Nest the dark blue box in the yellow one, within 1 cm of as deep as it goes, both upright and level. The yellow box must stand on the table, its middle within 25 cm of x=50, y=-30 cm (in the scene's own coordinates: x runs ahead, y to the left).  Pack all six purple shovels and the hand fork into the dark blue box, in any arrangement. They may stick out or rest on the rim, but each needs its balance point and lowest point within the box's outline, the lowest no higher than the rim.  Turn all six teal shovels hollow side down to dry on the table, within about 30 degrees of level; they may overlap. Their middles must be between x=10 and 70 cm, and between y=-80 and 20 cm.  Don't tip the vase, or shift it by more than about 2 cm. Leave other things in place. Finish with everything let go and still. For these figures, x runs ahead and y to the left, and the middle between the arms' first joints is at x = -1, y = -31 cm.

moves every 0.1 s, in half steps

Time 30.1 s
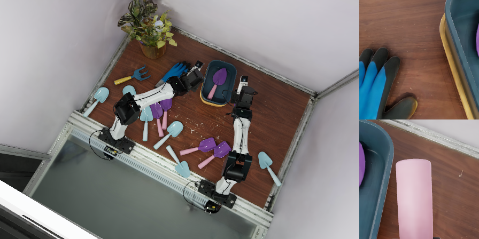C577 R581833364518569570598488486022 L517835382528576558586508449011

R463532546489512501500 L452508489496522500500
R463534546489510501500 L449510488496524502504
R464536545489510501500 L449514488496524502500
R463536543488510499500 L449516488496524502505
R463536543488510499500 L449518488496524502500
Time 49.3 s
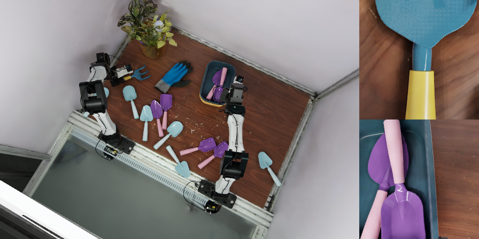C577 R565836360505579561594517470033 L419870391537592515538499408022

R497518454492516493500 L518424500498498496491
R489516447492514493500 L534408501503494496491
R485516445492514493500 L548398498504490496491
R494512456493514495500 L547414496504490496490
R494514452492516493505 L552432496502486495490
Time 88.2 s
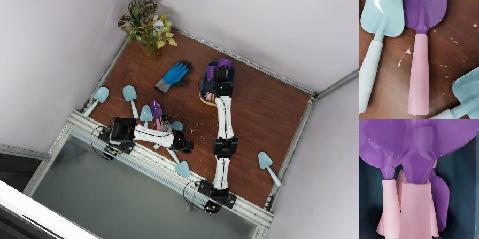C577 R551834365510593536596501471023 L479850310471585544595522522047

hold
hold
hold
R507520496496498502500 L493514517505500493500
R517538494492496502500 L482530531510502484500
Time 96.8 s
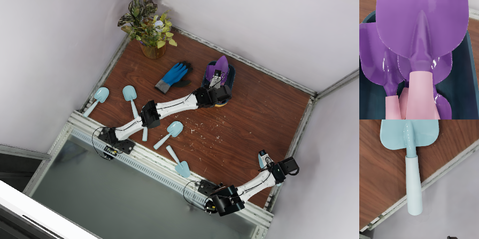C577 R619842256531595498586473544046 L549833370527570566596488474023

R493518490495498503500
R492518493495500503500
R492518493
R492518493
R494516492
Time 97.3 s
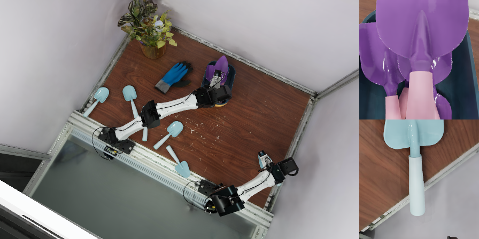C577 R619843255530595497586474545046 L549833370527570566596488474023

R497510495
R499506498
hold
hold
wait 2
R507522501496500509500 L494522501496502502500
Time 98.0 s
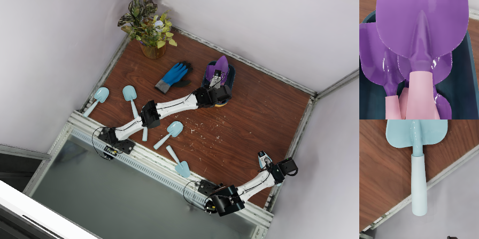C577 R619844255530595496586475545046 L549833370527570566596488474023

R515544504493500517500 L488548504490502503500
R523560506489500523500 L487570502488502504500
R530556510490500521500 L488570504489502501500
R537546511492498515500 L496542506495500494500
R537544511492498515500 L504520507500500491500
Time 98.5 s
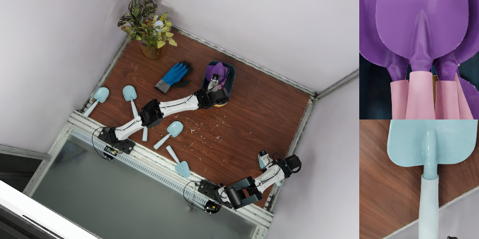C577 R622857256514598489588492546046 L546849369523576560596492473023

R530548507492500515500 L508494507503500487500
R528552506493500513500 L505484506502500490500
R518556504496500509500 L502484504501500493516
R514558502 L500486504501500493516
R513544503 L500486504502500495511
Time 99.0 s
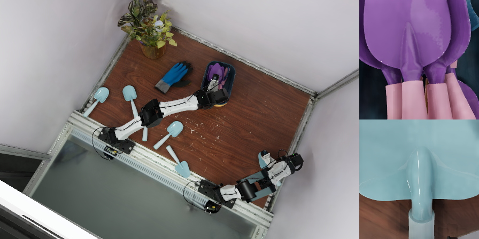C577 R625869257507599485589501546046 L547849369525575561596489473038

R504536500 L497486504
R503522501500498500494 L496458502504500496500
R502512499500498500494 L494432501506500495500
R499508498501498502489 L493416499508500494500
R500508500501500502489 L483418484498508487500
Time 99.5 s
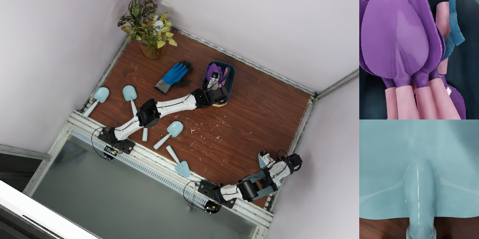C577 R625872257507599484589501546033 L547838369530572562595484473038

R500508500501500502489 L473426469491516482500
R502508499500500500489 L462456456480522479500
R502508499500500500489 L468480454473526473500
R498478501499500503489 L483502457473526473505
R496448502499500503489 L493514459474526475505
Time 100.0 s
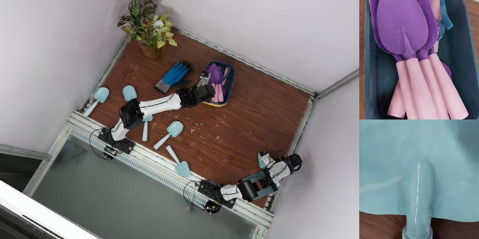C577 R626871257507598484589501546021 L537832362545575549589468467041

R497420504501500502489 L500514460477526476500
R478404513503506510494 L499508458476528474500
R455398523505512518494 L494502456475528472500
R446418521505512522494 L497496463480524474500
R426442526504516530504 L495496460478526473500
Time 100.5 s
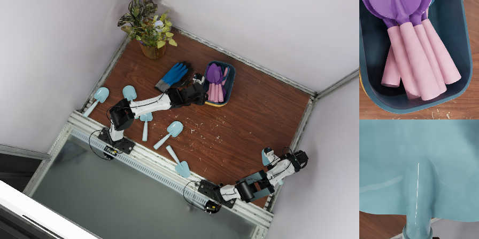C577 R625859260503599486590503543020 L532834355560574531579451463042

R414456530504518534500 L494500452476530470500
R409460537505522538500 L484504445470532468500
R411462541508524538500 L481502445469534466500
R408468540507526541500 L486494442469534464506
R406472541506526542500 L487492439468534463506
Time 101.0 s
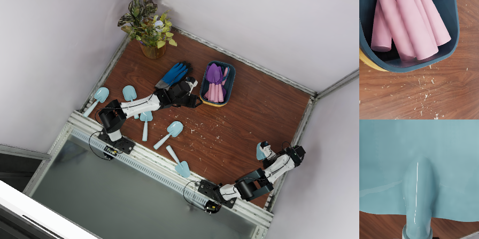C577 R613855266485598490592518534020 L525836347574566508564432464046

R405472543506526542500 L486492437468536463500
R406470545506526542500 L482492437465536462500
R408466544506526544500 L480490438465536462500
R408466544506528544500 L479488437467536461500
R408464544505528545500 L478484435466536459500
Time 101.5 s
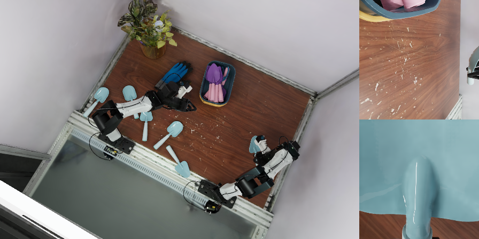C577 R600853274465594497591535524020 L518838337585550482544415472048

R406464545505528545500 L477482436466536459500
R406462545505526545500 L475480437466536459505
R408462544505526545500 L473478437468536458505
R405462543504526547500 L470478437468536458500
R404464541502528548500 L467482438469538460500
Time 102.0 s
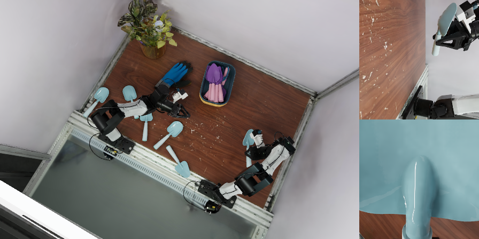C577 R588851283449585507585550516020 L512838327588525460521403486052

R402464541503528550500 L466488441467538461500
R403462542503528550500 L464492442468538463500
R405460543502528548500 L473488455478530471500
R409458546504528547500 L483476471491522478500
R412458547504528547500 L490470485502514481500
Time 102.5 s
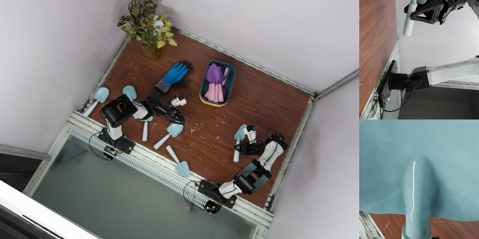C577 R574849290432572516573568507020 L507837320584503445504400501052

R417456549506528546500 L493484490502510490500
R421456551506528544500 L495500494500506496500
R421454553508530543500 L496508493
R424452554510530542500 L497512495
R428448557511530539500 L497516495
